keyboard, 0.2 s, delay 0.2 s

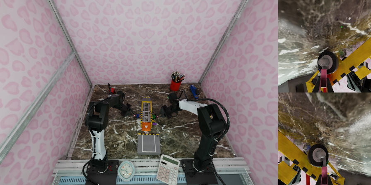R 142 818 454, -66 75 -2, 45 38 -81, 8. L -62 822 473, 66 74 -10, 54 -38 75, 9. Camera 876, -1 76 65, 100 2 0

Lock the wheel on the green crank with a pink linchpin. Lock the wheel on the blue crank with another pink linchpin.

R> d1 f1 x8 L> f2 w1 x2
